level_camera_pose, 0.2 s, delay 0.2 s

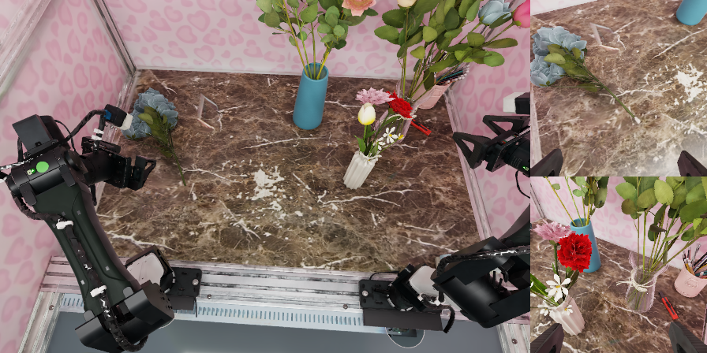R 437 547 392, -45 35 82, 88 0 48, 84. L -285 592 351, 29 72 64, 92 -1 -40, 91. Camera 871, 0 89 46, 100 0 0
R609637348455535582588500548084 L429648338529572564592499460091

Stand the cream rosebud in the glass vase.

R610638345451537579585502552092
